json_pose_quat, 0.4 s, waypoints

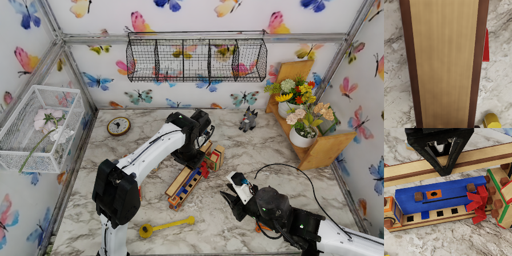R 201 -51 181, 66 62 -41, 69 -73 1, 34. L 309 66 156, 7 -8 -99, -59 -81 3, 31. Camera -120 62 867, 65 0 -76, -1 -100 0
{"right": {"position": [0.201, -0.051, 0.181], "rotation": [0.198, -0.780, -0.312, -0.505], "gripper": 0.034}, "left": {"position": [0.309, 0.066, 0.156], "rotation": [0.030, 0.950, -0.308, 0.046], "gripper": 0.031}}

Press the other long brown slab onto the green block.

{"right": {"position": [0.200, -0.051, 0.183], "rotation": [0.200, -0.781, -0.316, -0.500]}, "left": {"position": [0.305, 0.068, 0.149], "rotation": [0.020, 0.949, -0.312, 0.027], "gripper": 0.015}}
